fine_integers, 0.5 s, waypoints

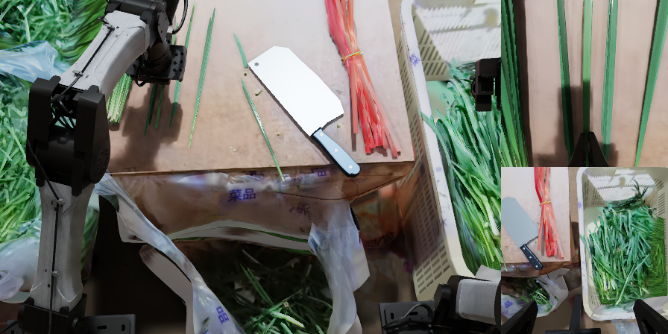R 273 -358 696, 46 -2 -89, -3 -100 1, 95. L 479 158 421, 15 -2 -99, -17 -99 -1, 5. Camera -140 20 1419, 39 -2 -92, -5 -100 0
27303,-35811,69640,30378,-355,7470,9460,47907,15796,42072,31154,-2665,2421,490

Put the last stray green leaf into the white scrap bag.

27294,-35804,69652,30379,-356,7474,9460,31813,8029,46126,31437,1669,1983,0
